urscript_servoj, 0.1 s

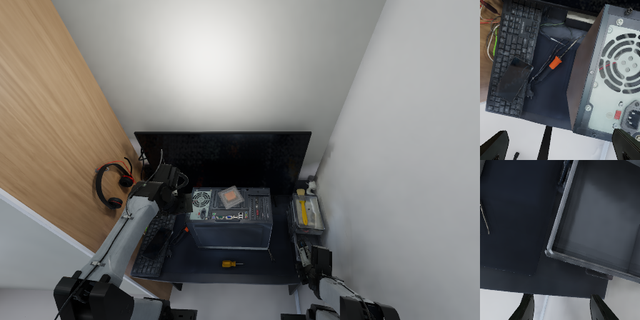R joints -8 71 6 2 -1 -24, 203 -274 106, 46 -4 -88, 25 -95 17, 49. L joints -5 84 80 -67 -7 -17, 320 245 345, 34 10 -93, 24 -97 -1, 91. Camera -44 -24 984, 70 4 -71, 4 -100 -2
servoj([-0.1390, 1.2362, 0.1069, 0.0421, -0.0227, -0.4275]) # right
rq_move(119) # right
servoj([-0.0803, 1.4591, 1.3922, -1.1628, -0.1237, -0.2974]) # left
rq_move(2) # left

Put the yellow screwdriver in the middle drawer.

servoj([-0.0596, 1.2183, 0.1203, -0.0077, -0.0738, -0.4926]) # right
rq_move(118) # right
servoj([0.0496, 1.3618, 1.2688, -1.0930, -0.0223, -0.0571]) # left
rq_move(1) # left
